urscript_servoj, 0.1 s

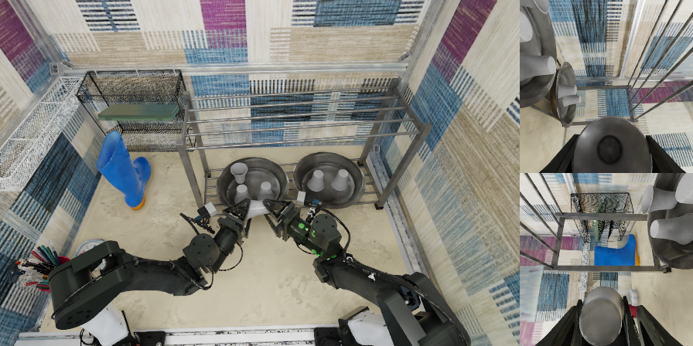R joints 25 72 20 52 -24 88, 303 -87 211, 65 76 -2, 1 -3 -100, 59. L joints -57 97 34 68 -25 -87, 303 -27 215, 85 -53 8, -7 4 100, 61. Camera -111 -64 885, 63 0 -78, -2 -100 -1
servoj([0.4351, 1.2525, 0.3511, 0.8997, -0.4224, 1.5367]) # right
rq_move(93) # right
servoj([-0.9968, 1.6852, 0.5995, 1.1900, -0.4355, -1.5175]) # left
rq_move(86) # left

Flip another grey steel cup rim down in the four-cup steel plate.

servoj([0.4469, 1.2714, 0.3677, 0.9192, -0.4026, 1.5416]) # right
rq_move(94) # right
rq_move(106) # left
